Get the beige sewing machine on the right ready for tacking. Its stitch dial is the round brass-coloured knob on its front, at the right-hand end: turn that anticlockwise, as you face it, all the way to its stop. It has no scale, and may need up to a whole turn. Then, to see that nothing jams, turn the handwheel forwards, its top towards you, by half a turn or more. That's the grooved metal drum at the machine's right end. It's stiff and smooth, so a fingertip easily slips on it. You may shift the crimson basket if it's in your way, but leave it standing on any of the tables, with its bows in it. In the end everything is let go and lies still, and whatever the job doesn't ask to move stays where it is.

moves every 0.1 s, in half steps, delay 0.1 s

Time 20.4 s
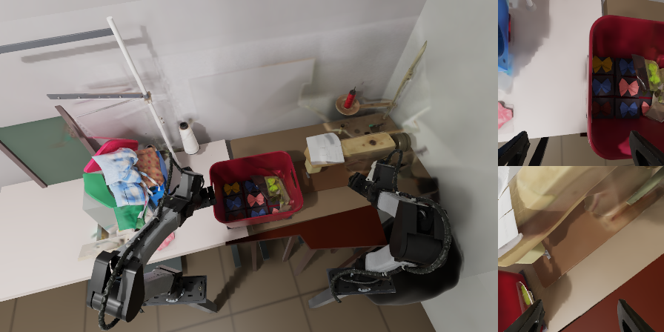C559 R606741375499574567579541455067 L449726354504585552597484520092

R582476572559528591500 L508486510506506499500
R584470580564526591500 L510486511506506499500
R589462595570524593500 L509488512506506499500
R594456603573520595500 L509488512507506497500
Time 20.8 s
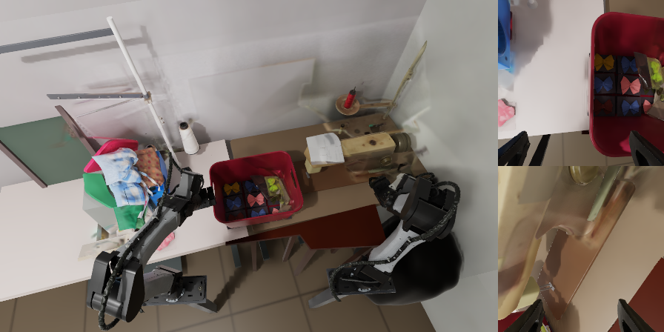C559 R627753380497564577545570445067 L449725354503586552597484520092

R587460603574516597500 L507490511507506497500
R576464598570510600500 L508492510507504497500
R550464590567502598500 L506492509506502499500
R531462583563494593500 L506494506
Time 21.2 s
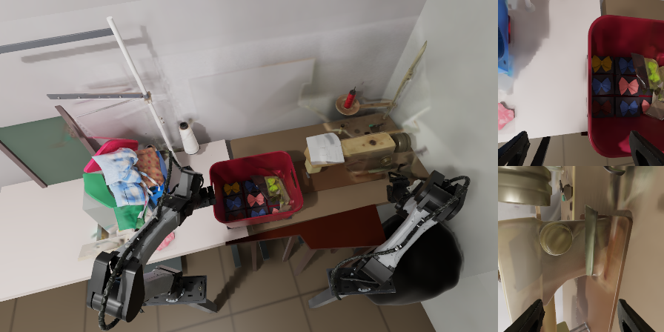C559 R645761391496544590508590457067 L449725355505585553597484518092

R507458568556488584500 L503496502
R493458557550482575500
R481452542541478563500
R473452535536476553500
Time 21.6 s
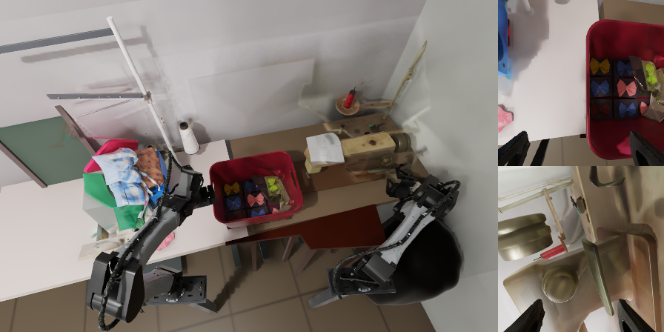C559 R654768401495523597475594477067 L449724355505584554597483518092

R466450524529474541500
R462452519524472534500
R460452511518472525500
R457454509515472518500
